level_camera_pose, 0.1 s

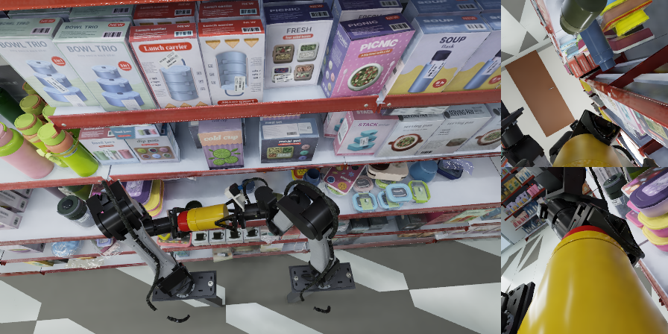R -122 901 324, -98 17 -6, 4 55 84, 81. L -228 958 333, 90 30 33, -17 -46 87, 67. Camera 1181, -2 87 50, 100 2 0
R469725331402517494504555584081 L443739333590530533483454587067

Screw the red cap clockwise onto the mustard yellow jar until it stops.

R469725331402518494505557582061 L443739333590529532484454587093
